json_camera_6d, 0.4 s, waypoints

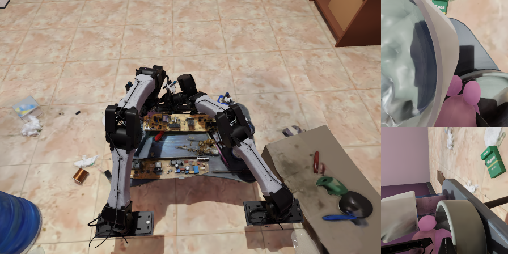R -164 -106 1048, -95 20 24, 30 45 84, 0. L -211 -70 1002, -37 44 82, 55 -60 58, 53. Camera 888, -2 -50 -86
{"right": {"position": [-0.164, -0.106, 1.048], "rotation": [-0.057, -0.872, 0.486, 0.302, 0.449, 0.841], "gripper": 0.000}, "left": {"position": [-0.211, -0.070, 1.002], "rotation": [-0.747, -0.665, 0.021, 0.552, -0.601, 0.578], "gripper": 0.053}}

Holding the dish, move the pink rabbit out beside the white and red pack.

{"right": {"position": [-0.164, -0.103, 1.051], "rotation": [-0.046, -0.862, 0.504, 0.319, 0.466, 0.825], "gripper": 0.000}, "left": {"position": [-0.208, -0.095, 1.003], "rotation": [-0.791, -0.604, -0.099, 0.498, -0.729, 0.470], "gripper": 0.048}}
